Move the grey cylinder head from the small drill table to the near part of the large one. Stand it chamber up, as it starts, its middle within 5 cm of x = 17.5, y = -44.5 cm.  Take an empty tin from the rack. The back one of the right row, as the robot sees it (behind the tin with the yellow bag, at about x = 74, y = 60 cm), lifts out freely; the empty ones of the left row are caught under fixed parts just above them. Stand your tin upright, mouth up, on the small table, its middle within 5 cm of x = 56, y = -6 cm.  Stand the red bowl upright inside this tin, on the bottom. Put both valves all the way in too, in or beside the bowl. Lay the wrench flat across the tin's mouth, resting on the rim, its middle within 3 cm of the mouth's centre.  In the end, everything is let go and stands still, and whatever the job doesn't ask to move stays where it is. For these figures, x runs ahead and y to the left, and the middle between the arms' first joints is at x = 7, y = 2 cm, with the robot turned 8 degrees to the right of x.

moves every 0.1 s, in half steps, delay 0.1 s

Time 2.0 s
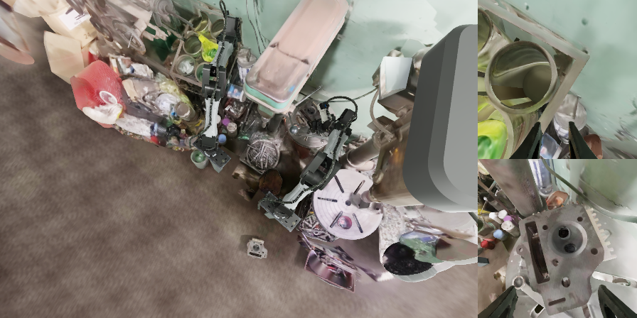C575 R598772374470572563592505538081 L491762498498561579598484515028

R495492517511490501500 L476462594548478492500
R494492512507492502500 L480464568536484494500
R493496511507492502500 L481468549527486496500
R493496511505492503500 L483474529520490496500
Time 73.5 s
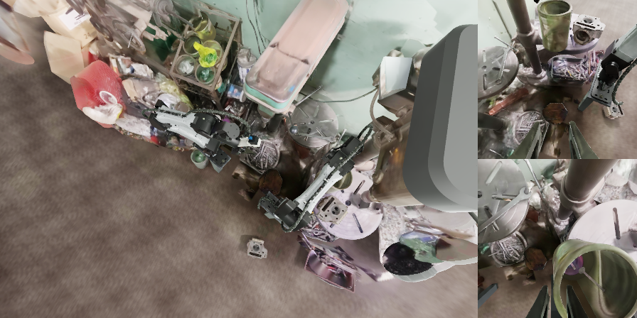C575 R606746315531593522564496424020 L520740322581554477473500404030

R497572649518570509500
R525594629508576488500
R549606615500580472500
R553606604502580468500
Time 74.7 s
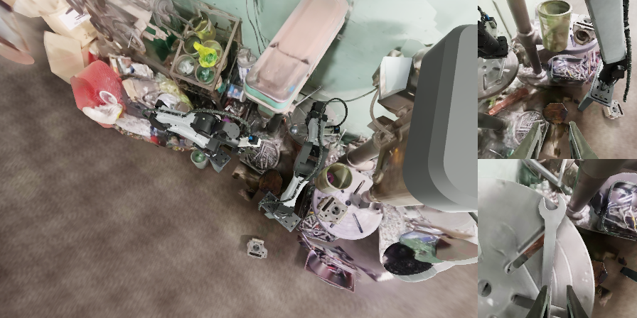C575 R606790358541591498489503401020 L520740322581554477473500404030

R508498509500506490500
R505496503498502491500
R505498503497502493500
R505498503497500493500
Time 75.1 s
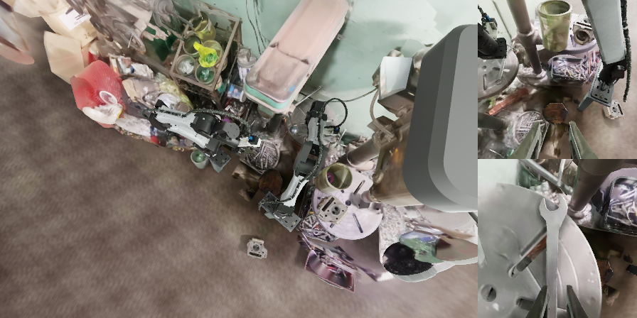C575 R606791359541591498485505401020 L520740322581554477473500404030

R505498503497500493500
R504498502495500491500
R504498502495500491500
R504498502495500491500
R504498502497498493500
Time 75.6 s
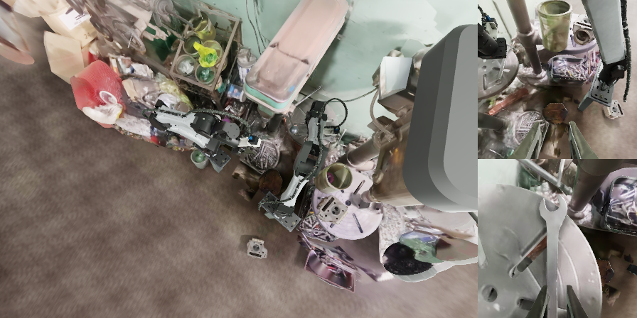C575 R606791359541591498484505401020 L520740322581554477473500404030

R503498503495498494500
R503500503495498494500
R504500502495500494500
R503500500496500495500
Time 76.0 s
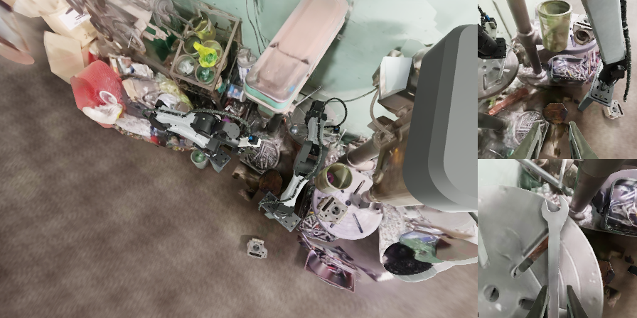C575 R606790359542591498485505401020 L520740322581554477473500404030

R503500500496500495500
hold
R503500500496498495500
R502508506492500496515
R504516512487502497515
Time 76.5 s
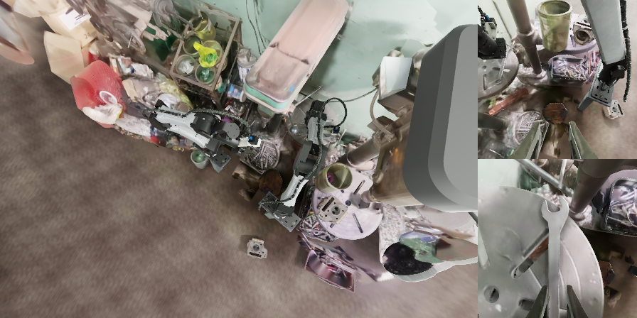C575 R606790360543590498484505401023 L520740322581554477473500404030

R504526512485502497508
R498532501485502497500
R497528490486502499500
R497520490490500498500
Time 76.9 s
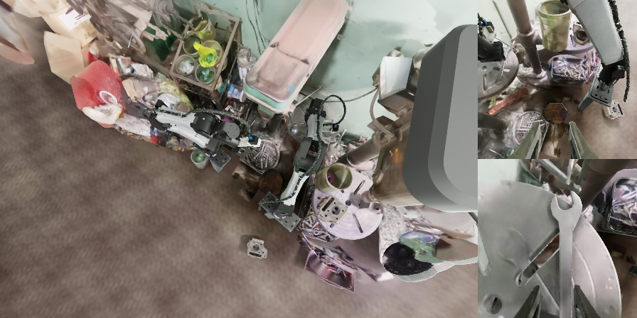C575 R607794363542590495483502401034 L520740322581554477473500404030

R501510492492500496500
R502506493495500497500
R501506494495500497500
R501506494495500497500
R501506494495500497500
R501506494495500497500
R501506494495498497500
R501506494495498497500
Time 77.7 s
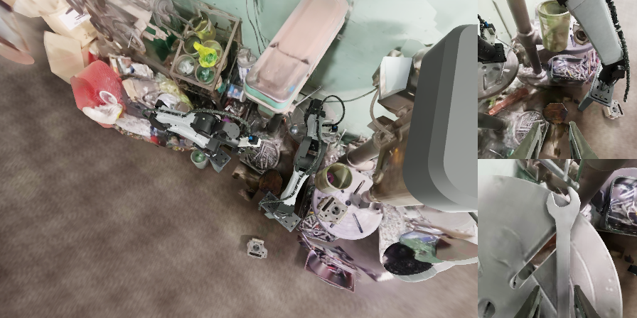C575 R607796362542590494483501402034 L520740322581554477473500404030

R501506494495498497500
R501506494493498498500
R501506494493498498500
R501506494493498498500
R499504496495498497500
R499502496
R499502496
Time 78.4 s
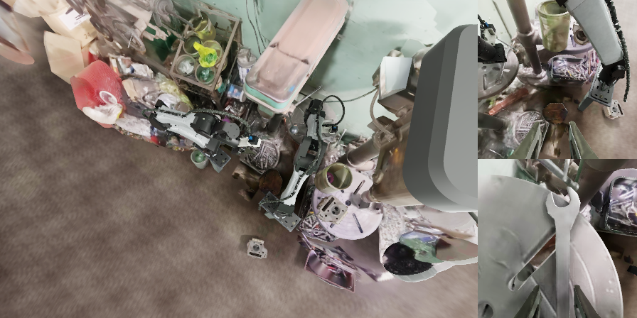C575 R607796362543590493483501402034 L520740322581554477473500404030

R499504496
R501504494
R501504494
R501504494
R501504494
R501504494
R499504496
R499504496
R499504496
R499504496
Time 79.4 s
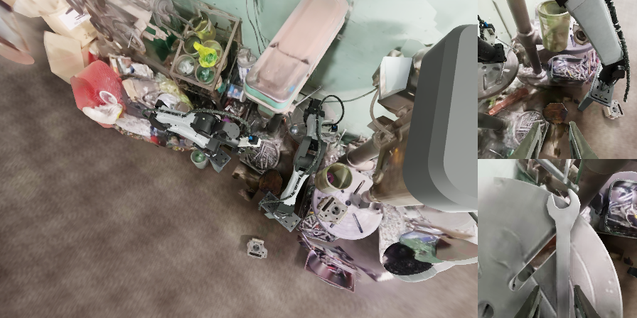C575 R607796362544589493483501401034 L520740322581554477473500404030

R499504496
R498506494
R499504496
R499504496
R497504497
R497502497497500503466
R497502497498500501466
R499500498498500501487
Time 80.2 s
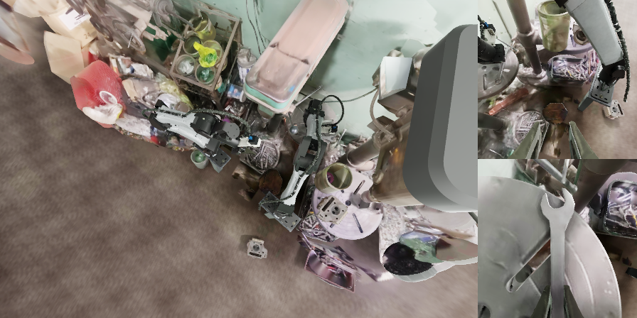C575 R607796362544589492483500401013 L520740322581554477473500404030

R499500498498500501490
R498488494502500499490
R497474490504500499490
R496442470506500498490
R494412451507500497490
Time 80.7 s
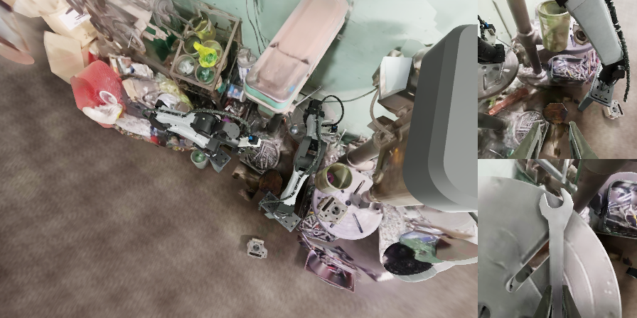C575 R607796361544589492483500401012 L520740322581554477473500404030

R495368427504500499490
R500332418507500499490
R502318401504498502490
R501326381498496504490
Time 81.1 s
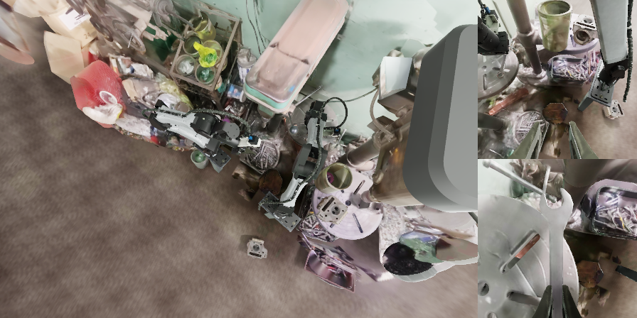C575 R605781352545589493483501401012 L520740322581554477473500404030

R497346363485488504490
R494360356478478505490
R495374357474470503490
R500382361473464499490
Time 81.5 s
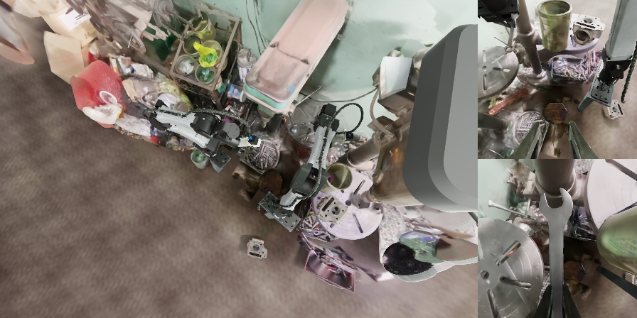C575 R606758334545589492488497401012 L520740322581554477473500404030

R508406370477472498490
R514430378480482498490
R523464389486502501490
R529488399493516503490
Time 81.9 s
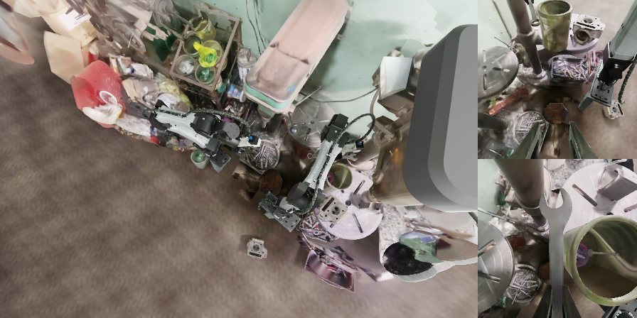C575 R608745316545588487498487401012 L520740322581554477473500404030

R527500419498520501490
R521502437503518500490
R513498461507510497490
R511498476512506496490
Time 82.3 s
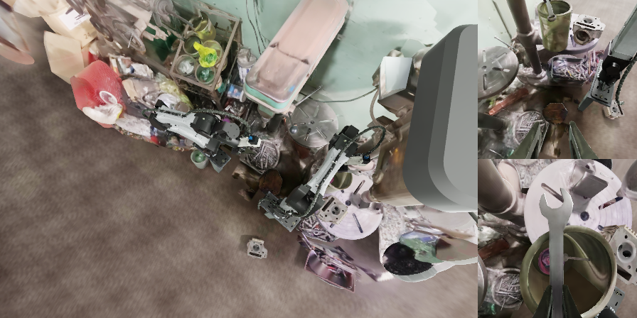C575 R613748303540589477488480403012 L520740322581554477473500404030

R510502487512502496490
R511504491512502496490
R509502495513500494490
R506500498513498494490
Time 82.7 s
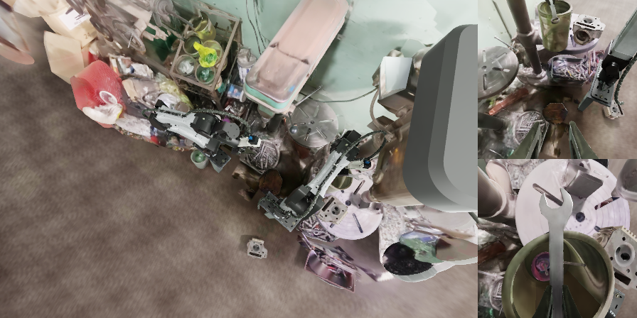C575 R615751300540588476485480403012 L520740322581554477473500404030

R502500499510498497490
R500498500507500499490
R500498500508500501490
R500498500507500502490
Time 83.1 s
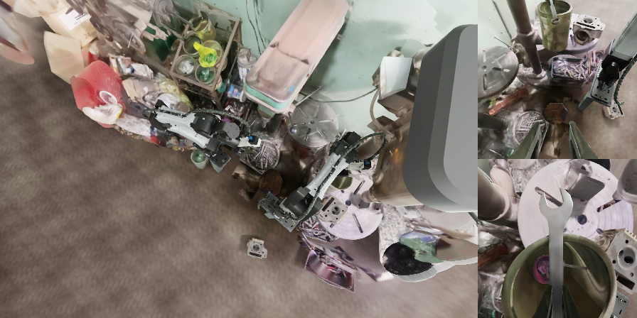C575 R615751299542588478485482403012 L520740322581554477473500404030

R500498500507500502520
R500498500508500501520
R498498501508500501516
R497498503508500501500
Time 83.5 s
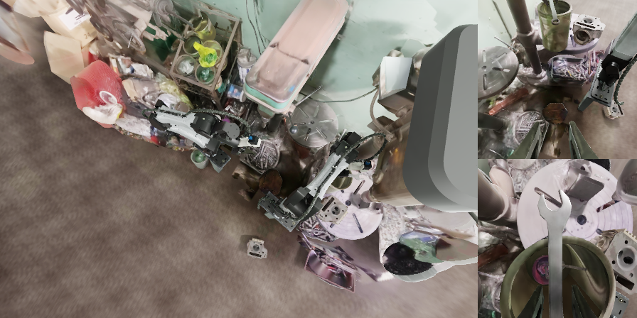C575 R615751299542588478485482403030 L520740322581554477473500404030

R497496503508500501500
R497496503508500501500
R490484503506500495500
R484472505507500489500
R477462485508508478500
R474454462512516467500
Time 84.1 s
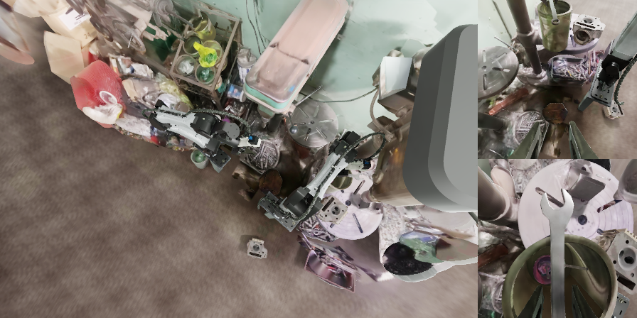C575 R615751300543587478486482403030 L520740322581554477473500404030

R476458429516528459500
R485464415519536456500
R497486420518534462500
R508502434518528468500
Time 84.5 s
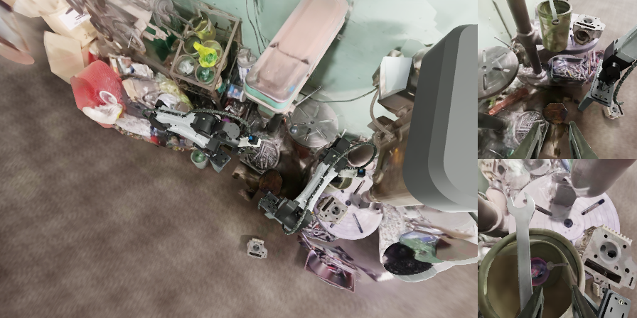C575 R610747290554580476474489404030 L520740322581554477473500404030

R514516457515520477500
R518520478512512483500
R517520496513506487500
R514522501511504488500
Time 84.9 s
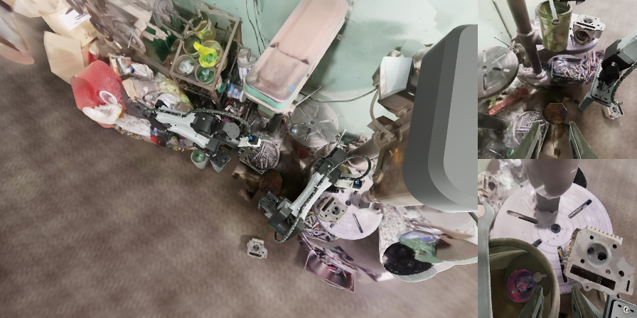C575 R610752283558577473465493407030 L520740322581554477473500404030

R511512501510502490500
R510504502510502490500
R510494502510502490500
R507490499508502491500
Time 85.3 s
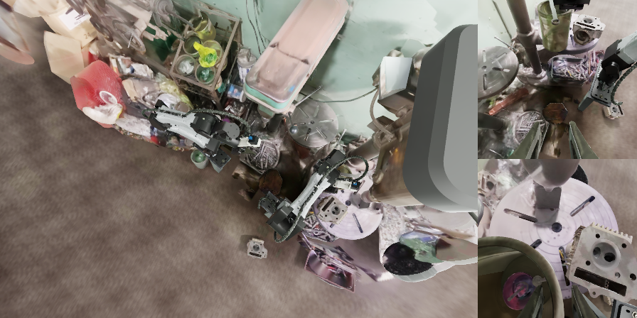C575 R611756283558576473464494407030 L520740322581554477473500404030

R506488498509502492500
R503488497508502494500
R503488497508502494500
R503490497508500494500
